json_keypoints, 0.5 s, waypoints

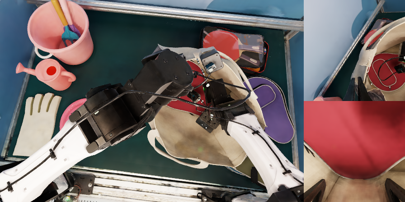R 324 -220 63, 24 -16 -96, 81 -52 29, 96. L 367 -38 387, 79 -37 -49, -61 -55 -57, 6. Camera 150 7 803, 25 2 -97, 11 -99 1
{"right": {"points": [295.4, -200.7, 178.1, 276.8, -190.1, 46.4, 370.8, -250.2, 79.8]}, "left": {"points": [272.2, 6.4, 445.2, 358.8, -45.7, 379.2, 374.9, -31.2, 394.2]}}

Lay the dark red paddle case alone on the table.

{"right": {"points": [305.5, -202.1, 156.0, 289.8, -187.3, 24.3, 383.3, -249.2, 58.2]}, "left": {"points": [270.9, 5.7, 445.1, 358.8, -45.5, 380.6, 371.2, -34.6, 391.9]}}
